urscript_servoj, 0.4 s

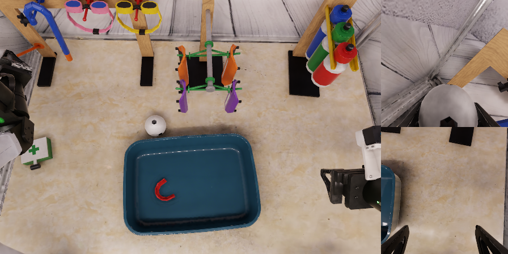R joints -11 61 64 -63 -9 -14, 252 -329 218, 52 6 -85, 10 -100 -1, 87. L joints 16 111 62 39 -13 -35, 526 491 185, 87 47 -16, 48 -70 53, 63. Camera 154 -4 754, 34 1 -94, 2 -100 0
servoj([-0.1897, 1.0603, 1.1144, -1.1076, -0.1489, -0.2502]) # right
rq_move(17) # right
servoj([0.2719, 1.9362, 1.0891, 0.6889, -0.2305, -0.6083]) # left
rq_move(83) # left

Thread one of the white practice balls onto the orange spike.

rq_move(15) # right
servoj([0.2746, 1.9365, 1.0857, 0.6987, -0.2225, -0.6071]) # left
rq_move(122) # left
